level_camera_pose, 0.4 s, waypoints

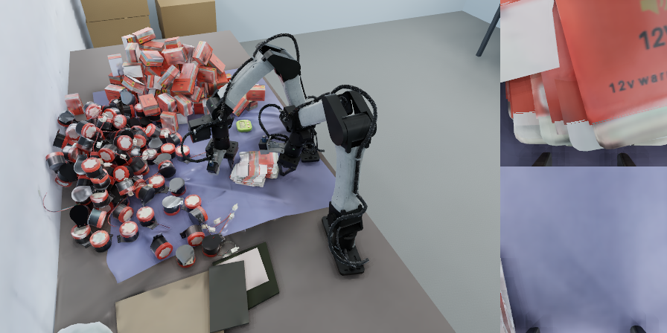R -90 872 935, 4 100 2, -96 4 27, 52. L 125 864 901, -22 97 8, 29 -1 96, 39. Camera 886, 0 69 73, 100 0 0
R477718484504600502404504527052 L531716475478597508529499596039

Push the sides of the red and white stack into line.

R475717483501600501404501527051 L534716472479598504528502596041
